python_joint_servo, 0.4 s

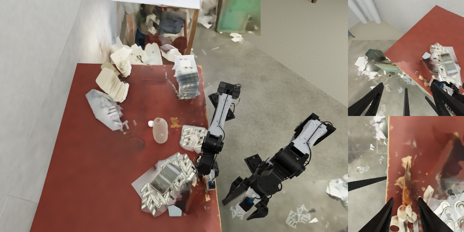R joints 49 121 89 -36 -10 -22, 293 159 42, 10 40 -91, 96 -29 -2, 51. L joints 20 63 72 -56 0 0, 279 333 278, 65 24 -72, 34 -94 -1, 94. Camera 535 353 1079, -18 -49 -85, -94 35 0
right.servo_j([0.862, 2.110, 1.549, -0.624, -0.183, -0.383])
right.gripper.move(0.051)
left.servo_j([0.357, 1.092, 1.265, -0.983, 0.006, 0.004])
left.gripper.move(0.094)

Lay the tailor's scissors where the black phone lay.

right.servo_j([0.861, 2.150, 1.508, -0.547, -0.165, -0.363])
right.gripper.move(0.050)
